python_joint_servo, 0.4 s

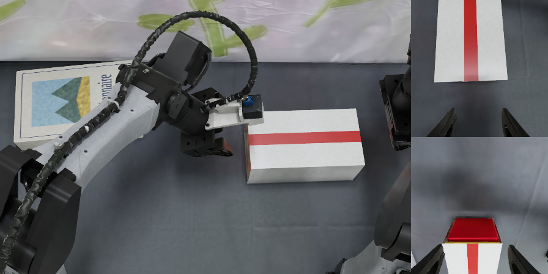R joints -20 98 82 -74 4 70, 285 -345 142, -3 -6 -100, -100 0 3, 75. L joints -33 103 75 -43 31 54, 284 -58 122, -4 -59 -81, -100 5 2, 53. Camera -61 -6 954, 39 -2 -92, -4 -100 0
right.servo_j([-0.349, 1.707, 1.428, -1.294, 0.063, 1.216])
right.gripper.move(0.075)
left.servo_j([-0.569, 1.791, 1.302, -0.746, 0.549, 0.944])
left.gripper.move(0.053)

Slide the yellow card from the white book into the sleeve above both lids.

right.servo_j([-0.348, 1.694, 1.436, -1.292, 0.082, 1.224])
left.servo_j([-0.536, 1.734, 1.310, -0.833, 0.518, 0.966])
left.gripper.move(0.054)
